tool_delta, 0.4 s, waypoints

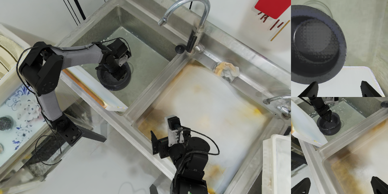R 69 624 82, -30 61 74, 95 13 29, 91. L -146 826 406, 11 99 9, 76 -3 -65, 63. Camera 901, 0 95 32, 100 0 0

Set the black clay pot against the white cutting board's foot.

R500500500500500500501 L527491403502514502501
